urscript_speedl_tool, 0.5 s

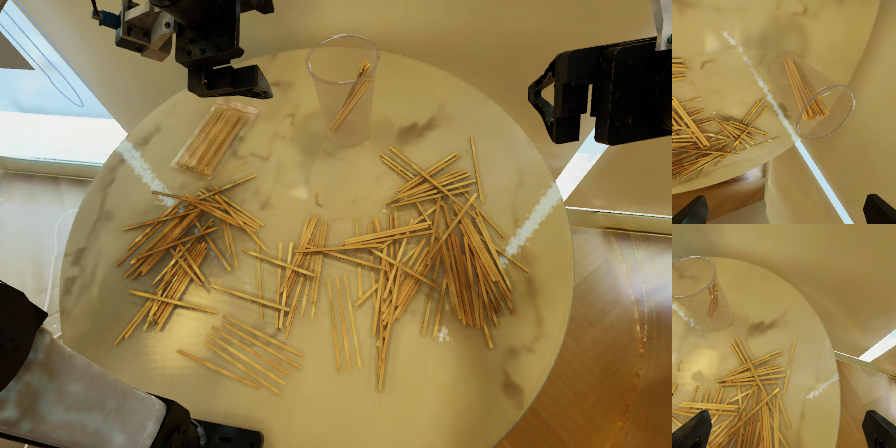R 204 270 272, -16 65 74, 98 4 18, 94. L -102 276 359, 31 88 37, 5 -40 91, 93. Camera 551, -7 88 46, 100 8 0

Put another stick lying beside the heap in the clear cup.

speedl(in_tool([0.000, 0.000, 0.000, 0.00, 0.00, 0.00]), a=5) # right
rq_move(1) # right
speedl(in_tool([-0.001, 0.002, -0.003, 0.00, 0.00, 0.00]), a=5) # left
rq_move(0) # left
